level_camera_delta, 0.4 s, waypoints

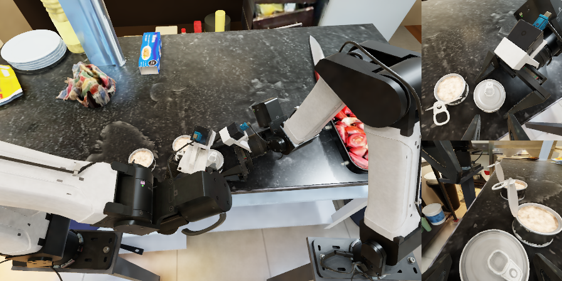R 4 542 300, -93 25 -28, -28 2 96, 94. L -16 462 246, 31 57 76, 92 1 -38, 33. Camera 562, -1 83 56, 100 1 0

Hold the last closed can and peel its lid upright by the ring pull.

R500500501500500500497 L500500500500500500499
